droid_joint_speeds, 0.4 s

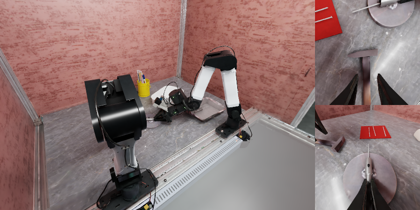R joints 42 110 32 47 -11 -5, 289 3 23, 49 70 -52, 82 -58 0, 11. L joints -10 74 34 -31 16 37, 236 214 49, 25 -32 -92, -76 -65 2, 43. Camera -270 375 561, 69 -47 -55, -57 -82 0

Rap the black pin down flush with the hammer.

[0.00, 0.00, 0.00, 0.00, 0.00, 0.00, 1.00, 0.00, 0.00, 0.00, 0.01, -0.01, -0.01, 0.53]
